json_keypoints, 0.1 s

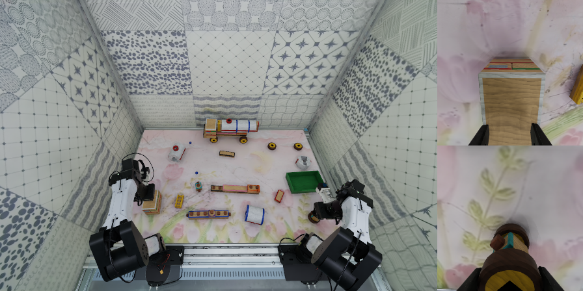R 149 -408 81, 16 1 -99, 2 -100 -1, 51. L 218 380 109, 15 2 -99, 7 -100 -1, 40. Camera -112 59 894, 63 -1 -78, -1 -100 0
{"right": {"points": [128.8, -409.7, 198.9, 147.9, -372.5, 81.0, 149.2, -443.5, 80.2]}, "left": {"points": [200.2, 377.4, 227.7, 219.9, 350.1, 108.7, 215.6, 409.9, 109.4]}}

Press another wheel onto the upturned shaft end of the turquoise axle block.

{"right": {"points": [128.7, -410.4, 194.7, 147.1, -393.3, 76.4, 147.7, -423.3, 76.0]}, "left": {"points": [200.1, 377.1, 227.6, 220.0, 349.8, 108.5, 215.6, 409.9, 109.3]}}
